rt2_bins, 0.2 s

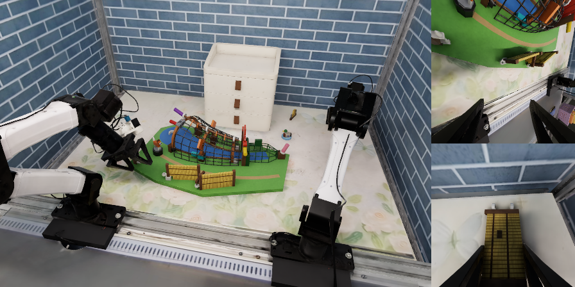R 646 -446 17, 71 -2 -70, -4 -100 0, 59. L 125 193 121, 17 -55 -82, -9 -84 54, 75. Camera -467 -153 704, 77 15 -62, 20 -98 0

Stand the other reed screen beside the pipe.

0 125 130 148 129 132 128 205 128 128 128 128 128 128 46
